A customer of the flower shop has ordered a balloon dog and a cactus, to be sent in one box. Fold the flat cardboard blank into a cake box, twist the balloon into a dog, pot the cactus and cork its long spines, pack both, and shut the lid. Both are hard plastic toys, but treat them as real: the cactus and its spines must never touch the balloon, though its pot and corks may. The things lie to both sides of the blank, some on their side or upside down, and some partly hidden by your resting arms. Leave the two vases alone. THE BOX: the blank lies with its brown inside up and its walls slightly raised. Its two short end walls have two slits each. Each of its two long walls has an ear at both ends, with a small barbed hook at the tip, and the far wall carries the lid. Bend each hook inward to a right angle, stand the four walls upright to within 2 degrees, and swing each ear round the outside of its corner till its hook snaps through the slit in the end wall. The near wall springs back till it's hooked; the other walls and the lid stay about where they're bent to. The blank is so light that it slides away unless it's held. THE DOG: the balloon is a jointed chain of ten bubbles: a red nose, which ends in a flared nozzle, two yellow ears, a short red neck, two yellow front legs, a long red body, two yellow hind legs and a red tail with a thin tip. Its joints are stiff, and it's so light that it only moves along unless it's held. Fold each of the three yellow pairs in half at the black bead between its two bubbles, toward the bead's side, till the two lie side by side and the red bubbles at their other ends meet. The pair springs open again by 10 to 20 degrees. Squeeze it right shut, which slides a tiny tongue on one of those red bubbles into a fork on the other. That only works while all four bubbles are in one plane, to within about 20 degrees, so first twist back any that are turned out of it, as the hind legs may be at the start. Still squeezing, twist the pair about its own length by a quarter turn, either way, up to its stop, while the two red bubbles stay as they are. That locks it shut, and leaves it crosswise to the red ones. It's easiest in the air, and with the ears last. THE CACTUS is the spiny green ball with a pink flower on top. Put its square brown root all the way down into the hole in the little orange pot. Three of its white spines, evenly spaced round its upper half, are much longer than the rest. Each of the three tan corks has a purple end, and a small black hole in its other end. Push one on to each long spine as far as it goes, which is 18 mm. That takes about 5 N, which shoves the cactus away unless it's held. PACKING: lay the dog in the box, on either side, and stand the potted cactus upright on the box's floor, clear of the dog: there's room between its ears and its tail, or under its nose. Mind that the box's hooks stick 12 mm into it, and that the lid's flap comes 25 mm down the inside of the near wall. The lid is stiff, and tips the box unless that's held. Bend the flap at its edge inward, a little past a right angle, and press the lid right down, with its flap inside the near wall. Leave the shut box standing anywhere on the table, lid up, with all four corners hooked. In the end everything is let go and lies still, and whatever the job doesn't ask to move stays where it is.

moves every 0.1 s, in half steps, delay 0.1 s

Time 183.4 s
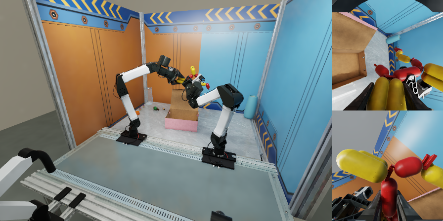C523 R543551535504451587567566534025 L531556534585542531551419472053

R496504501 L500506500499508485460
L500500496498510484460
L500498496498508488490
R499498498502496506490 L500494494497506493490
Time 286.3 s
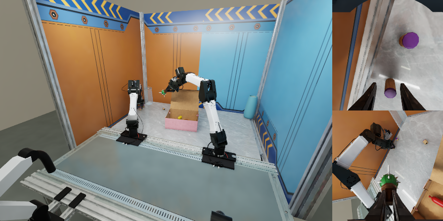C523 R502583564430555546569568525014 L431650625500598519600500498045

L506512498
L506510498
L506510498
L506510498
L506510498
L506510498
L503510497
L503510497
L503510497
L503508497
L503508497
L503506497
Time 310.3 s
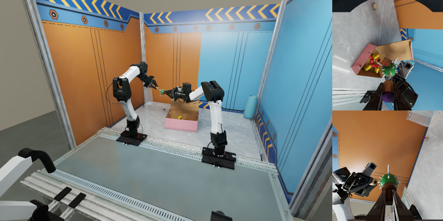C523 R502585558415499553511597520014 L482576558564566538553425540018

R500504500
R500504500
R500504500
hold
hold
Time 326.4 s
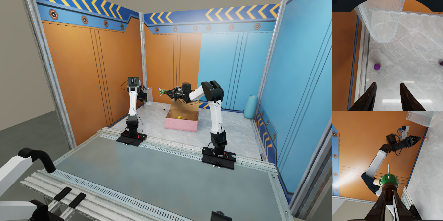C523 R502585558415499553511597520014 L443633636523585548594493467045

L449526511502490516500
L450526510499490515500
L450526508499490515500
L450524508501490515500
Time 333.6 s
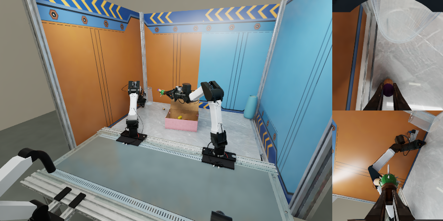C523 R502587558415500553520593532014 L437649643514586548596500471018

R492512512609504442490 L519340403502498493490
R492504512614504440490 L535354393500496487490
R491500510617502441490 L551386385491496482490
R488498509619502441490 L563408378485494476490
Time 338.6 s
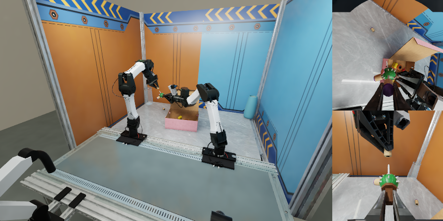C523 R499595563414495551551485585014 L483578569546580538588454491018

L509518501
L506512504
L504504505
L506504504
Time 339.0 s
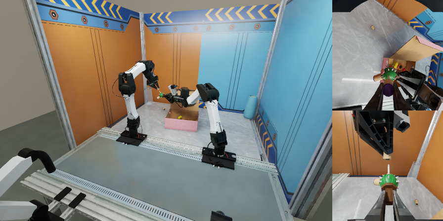C523 R499595563414495551551485585014 L484580569545581537589454492018

L506504504
L506504504
L503504503
L503504503
L503504503
L503504503
L503504503
L503504503
L503504503
L503504503
L503504503
L501502504
hold
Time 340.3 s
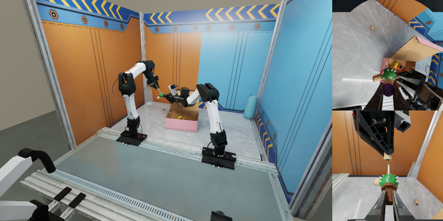C523 R499595563414495551551485585014 L484580569545581537589455492018

hold
hold
hold
hold
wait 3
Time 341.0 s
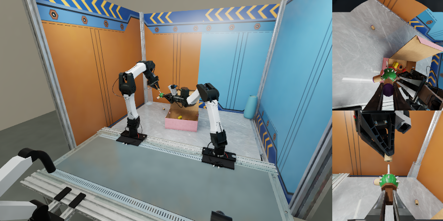C523 R499595563414495551551485585014 L484580569545582537589455492018

hold
L502498499502500495490
L503502497502500493490
L505506496502500493490
L507510491500502494490
L508508488500502494490
L508504488502502495490
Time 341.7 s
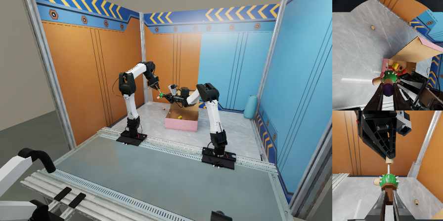C523 R499595563414495551551485585014 L485582570545581537589454493018

L508504486502502495490
L508504486
L510510486
L511514485
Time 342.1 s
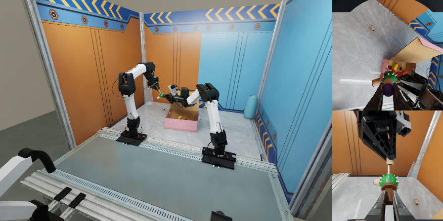C523 R499595563414496551551485585014 L485583570546581538588453493018

R497478497508500504490 L512522481495504498490
R495456493513498506490 L514528475491506499490
R493438488519496510490 L517536470487508499490
R489418483526494512490 L517544466483510500490
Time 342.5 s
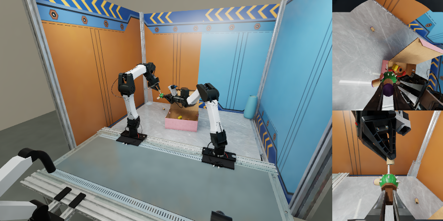C523 R500596563414497551551486585014 L485584571545580540588453493018

R488398479531494514490 L519550459477510502490
R486378473537492518490 L519556454473512502490
R486378473537492518490 L519554454473512502490
R486378473537492518490 L519554454473512502490
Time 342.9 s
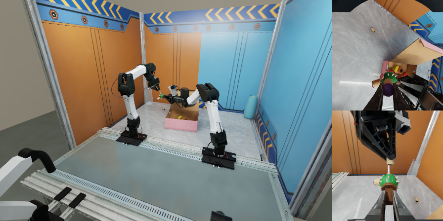C523 R500597563414498552552486585014 L486585571545580541588454493018

R486376473539492518490 L518552452473512502490
R486376473539492518490 L518552452473512502490
R488398479532492516490 L516542458478510500490
R489416483526494514490 L516536462480510499490
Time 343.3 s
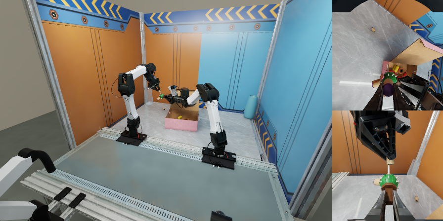C523 R500597563415498552552487585014 L486585571545580541588454493018

R490428485523494511490 L515530465484510497490
R490428485523494511490 L515530465484510497490
R491440486521496509490 L515526467487510499490
R491448488518496508490 L514522469487508499490
R492456490515496507490 L515520471489508498490
R493460492514496508490 L513518472490508497490
R493466494513496506490 L514514474490508497490
R493472494510496505490 L514512474492508496490
R494478496510498505490 L512510476492508496490
R495482498508498504490 L512508476494508496490
R495482498508498504490 L512508476494508496490
R494482496508498504490 L512508476494508496490
R497482497508498504490 L512508476494508496490
R495482498508498504490 L512508476494508496490
R495482498508498504490 L511510477494506496490
R495480498508498504490 L507510480492506496490
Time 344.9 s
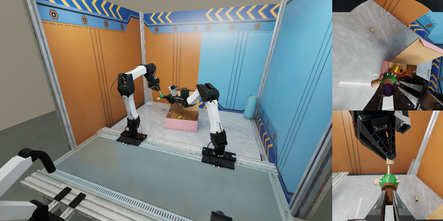C523 R500597563415498552552487585014 L486585570545579541588454492018

R495480498508498504490 L508508486493504498490
R495480498508498504490 L507506489495504498490
R495480498508498504490 L507506489495504498490
R495480498508498504490 L507506489495504498490
R495480498508498504490 L507506489493504498490
R495480498508498504490 L507506489493504498490
R495482498508498504490 L507506491495504498490
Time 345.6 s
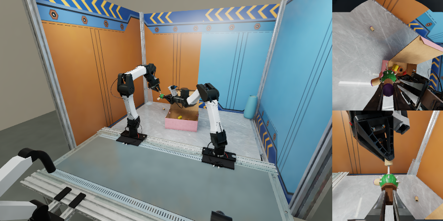C523 R500597563415498552552487585014 L486585570545579541588453492018

R497486497505498502490 L505504492495502498490
R497494499 L502504495
R497494499 L502504495
R496476495508498504490 L505512492493504498490
R495460491513496506490 L506518487489504500490
R493444488516496509490 L507526485485506501490
R492428484521494511490 L509532479482506503490
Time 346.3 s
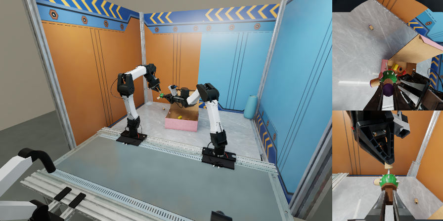C523 R500595563414495551551485584014 L487586569547579539588453492018

R491420482521496511490 L506536483482504504490
R490404478526494514490 L507542478478506504490
R490388474532494516490 L507550474474508505490
R489372470537492518490 L510556471471508507490
R487356466541492519490 L511564468469510507490
R487356466539492519490 L511562468469510507490
R487358466539492519490 L511562468469510507490
R487356466540492521490 L511562466469510507490
R487356466542492521490 L509560467469510507490
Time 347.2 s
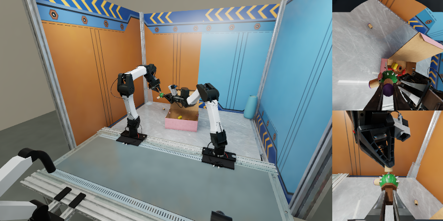C523 R500595563414495551551484584014 L487586568547580538587452492018

R487356466542492521490 L509560467469510507490
R487356466542492521490 L511560466469510507490
R487356466542492521490 L511560466469510507490
R487356466542492521490 L509560467469510507490
R487356466542492521490 L509560467469508507490
R487356466542492521490 L511560466469510507490
R487356466542492521490 L509560467469510507490
R487356466542492521490 L509560467469508507490
R487356466542492521490 L511560466469510507490
R500500500500500500490 L500500500500500500490
hold
R499496498
R499496498
R499494498 L502502499498500501535
R499496498 L502502499498500501535
L500502500498500501527
R503508503 L490502508
R507514508492504496490 L487502511501494504500
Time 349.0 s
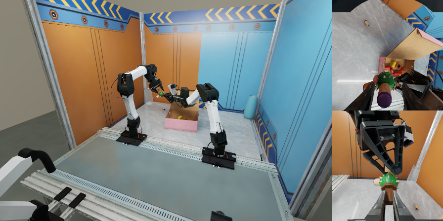C523 R498593562414491549550482585014 L489586567549579535586451490052

R507514508492504496490 L487502511501494504500
R507514508492504496490 L488502513501494504500
R507514508492504496490 L481492507501494504500
R507514508492504496490 L473482502501494504500
R507514508492502496490 L466468496501494504500
R507512506492502496490 L464452494506494504500
R504512505492502496490 L454430492510494503500
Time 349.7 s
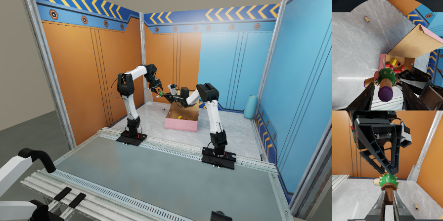C523 R498593562414491549550482585014 L489586565549581532587451491052

R503510503495502498490 L445420484510496503500
R504510505495502498490 L452438486508496505500
R504510505 L470474518511506511500
R504510505495502498490 L491510550511514517500
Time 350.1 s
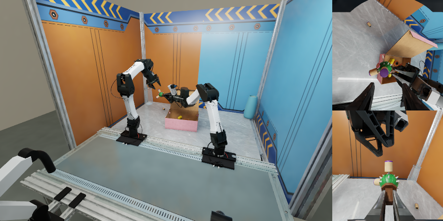C523 R498593562413492550550482585014 L484576563550579535586450490052

R504508505 L499524582513518523500
R504510505 L499518577514514520500
R506510504 L497516582520516518500
R504510505 L494512588524518519500
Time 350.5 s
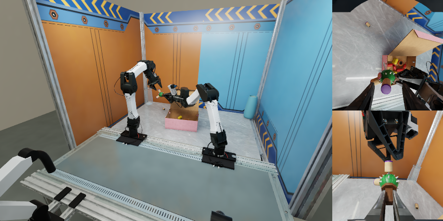C523 R498593562413492550550482585014 L486581569548583529588456482052

R504510505 L496516604527520520500
R504510505 L493514590523514517500
R504508505 L491522589524516519500
R506510504 L489522590525516521500
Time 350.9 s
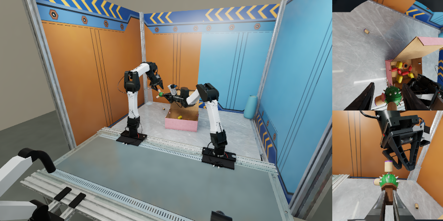C523 R498593562413492550550482585014 L488586579546584527587462470052

R504508505 L492528603527520522500
R503508503 L487524590522514519500
R503508503 L484532587522514519500
R503508503 L482532588523516521500
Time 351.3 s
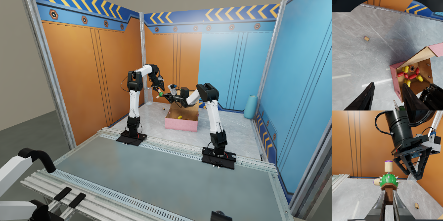C523 R498594562413492550550482585014 L491592588545586525585468458052

R503508503 L485538597526518522500
R503508503 L483532585522514519500
R503506503 L480538584520514520500
R503504501 L478540585522516519500
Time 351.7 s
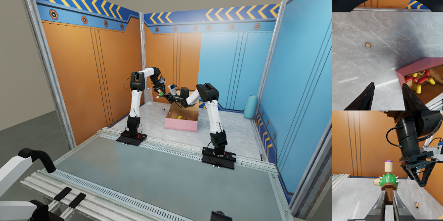C523 R498594562413493550550483585014 L492599596543587524582474449052

L480548595525520521500
L476542579520514518500
L476546579520514520500
L474546580520516520500
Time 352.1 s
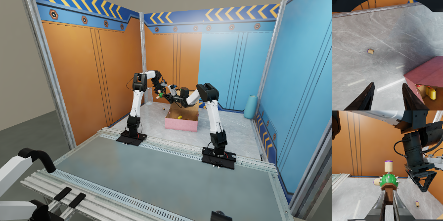C523 R498595562413494550550483585014 L493609605541588523576481438052

L475554588523520521500
L473546576520514518500
L469554571518514519500
L471556571518516519500
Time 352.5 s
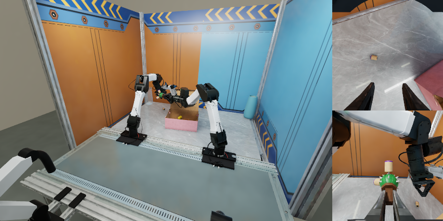C523 R498595562414494550550483585014 L494618612539589522570487430052

L471560577520518520500
L470554569518514519500
L468552557515508516500
L469540548516502513500
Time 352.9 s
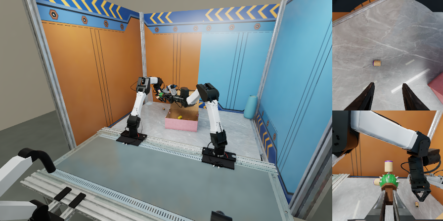C523 R499594562414494550550483585014 L494628617537591520562492422052

L469536544515500511500
L467542538511498511500
L467542532509496512500
L467540532506496511500
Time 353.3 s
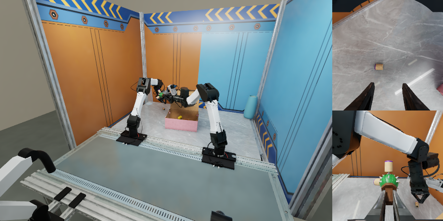C523 R499594562414494550550483585014 L495631620537590523560495420052

L466542530506496511500
L466538530506496511500
L466538528506494511500
L466538528504494511500
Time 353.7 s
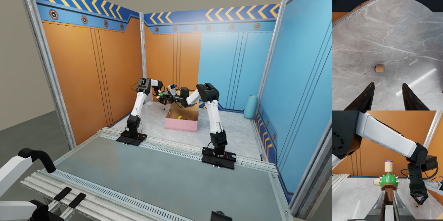C523 R499594562414494550550483585014 L495635621538590523559496419052

L465534526504494511500
L465528526504494511500
L464524524504494511500
L464522524504494511500
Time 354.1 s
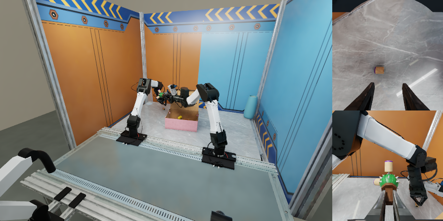C523 R499594562414494550550483585014 L495637621538590523559496419052

L463522522504494511500
L463522522504494511500
L463522522502492512500
L463522522502492512500
L463520522502492512500
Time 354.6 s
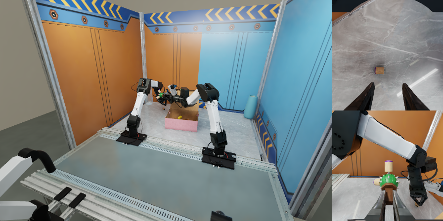C523 R499594562414494550550483585014 L495637621538590523558497419052

L463520522504492511500
L463518522504492509500
L463518522504492509500
L465516522504492509500
L465516522504492509500
L465516522504494509500
L465518520502494510500
L465516522502494510500
L465516522502492510500
L467516521504494509500
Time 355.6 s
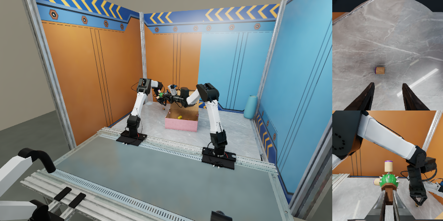C523 R499594562414494550550483585014 L495637621537590523559497419052

L465514522504494509500
L465514520504492509500
L467514521504492509500
L465514522504492509500
L465514522504492509500
L467514521504494509500
L467514521504494509500
L465514522504492509500
L465514522504492509500
L467514521504494509500
L467514521504494509500
L465512522504492509500
L467514521504492509500
L467514521504492509500
L465514522504494509500
L465514522504494509500
L467512521504492509500
L467514521504492509500
L467514521504492509500
L467514521504494509500
L467514521504494509500
L467514521504492509500
L467512521504492509500
L465514522504492509500
L467514521504494509500
L467514521504494509500
L467514521504492509500
L467514521504492509500
L467514521504492509500
L467514521504494509500
L467514521504494509500
L470512518504494509500
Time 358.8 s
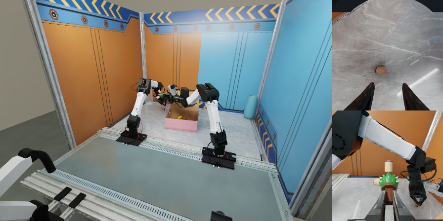C523 R499594562414494550550483585014 L494638621537590523559497419052

L474512516504494509500
L478512515503496507500
L478512515503496507500
L478512515503496507500
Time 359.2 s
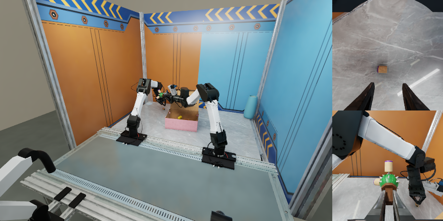C523 R499594562414494550550483585014 L493638622536590524560498420052

L484532521503500507514
L488548526503502507514
L492558531503504507507
L492552531503504507500
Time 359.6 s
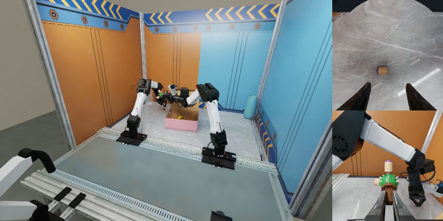C523 R499594562414494550550483585014 L493642623535591523559498419066

L492528531506502504500
L495512532510500503500
L497504531510500503500
L499510530510500503500
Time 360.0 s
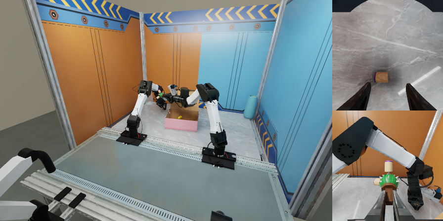C523 R499594562414494550550483585014 L494648624535591521557497418066

L497516527508500504500
L496518525506498504500
L495518526506498504500
L494516524506498504500
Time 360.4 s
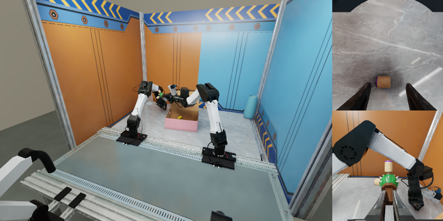C523 R499594562414494550550483585014 L494650625535591522557498418066

L494510524506498504500
L493502522506498504500
L493500522506498504500
L493500520506498504500
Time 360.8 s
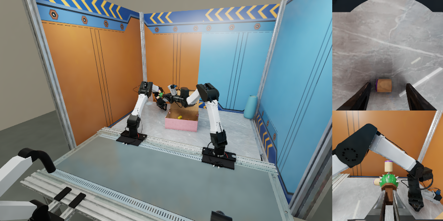C523 R499594562414494550550483585014 L494652626535591522557498418066

L492502518506498504500
L491502516506498504500
L491502516506498504500
L491504516504498505500
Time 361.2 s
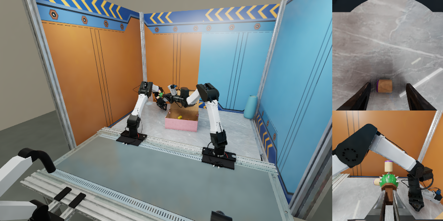C523 R499594562414494550550483585014 L495651626535591523557498418066

L490504514
L490504514
L490504514
L490504514
L490504514
L490504514
L490504514
L490504514
L490504514
L490504514
L489504511
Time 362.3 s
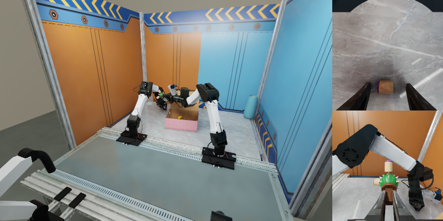C523 R499594562414494550550483585014 L495652627535591523557499418066

L490502508
L493500505
L495500504
L494500502
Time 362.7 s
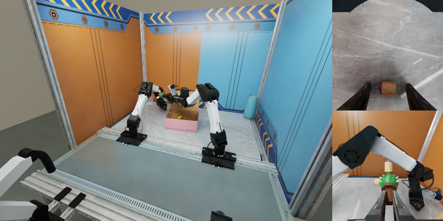C523 R499594562414494550550483585014 L494652628534591524558500418066

L494500502
L494500502
L496500500500500500460
L497500499500500500460
L497502499500500500460
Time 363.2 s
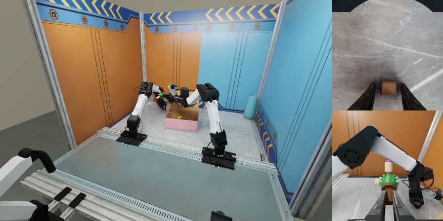C523 R499594562414494550550483585014 L494652628534591524558500418037

L497502499500500500474
L497502499500500500476
L497502499500500500476
L499502498500500500476
L494472496496492501490
L488444492494482500490
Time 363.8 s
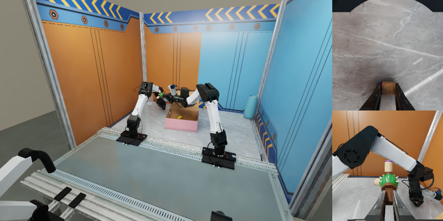C523 R499594562414494550550483585014 L494652628534591524558500418025

L479446489488466502490
L474456486485454501490
L470466483485448501490
L468466484485444501490
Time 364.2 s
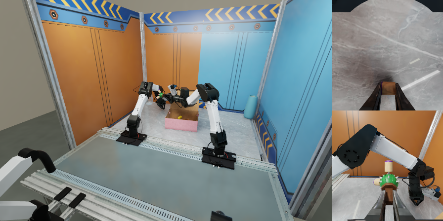C523 R499594562414494550550483585014 L492650626529593522568496427025

L466464483488440502490
L464460479488440502490
L464458477490438502490
L463456480493438503490
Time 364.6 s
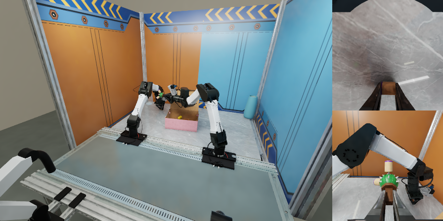C523 R499594562414494550550483585014 L488651624521596520585493447025

L462458478493438503490
L463460480494436502490
L460460479495436504490
L459460477495436504490
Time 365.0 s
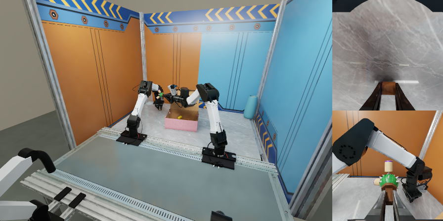C523 R499594562414494550550483585014 L484651621513597520596493473025

L459460477498436505490
L457460476498436505490
L457460476500436504490
L457460476500436506490
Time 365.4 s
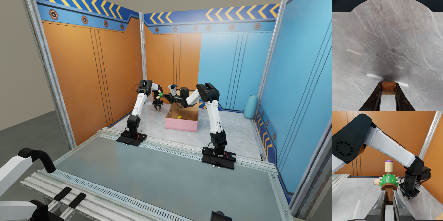C523 R499594562414494550550483585014 L480651618505598518600495501025

L454460474502434506490
L454460474503434507490
L453460473503434507490
L452460473505434509490
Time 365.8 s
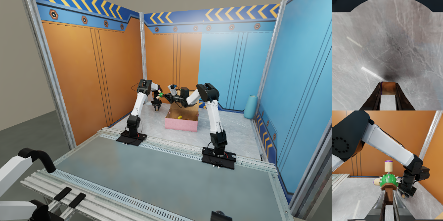C523 R499594562414494550550483585014 L476650615497598517596498529025

L459474477505452507490
L468484484504468505490
L477490489504482505490
L482486496506488504490
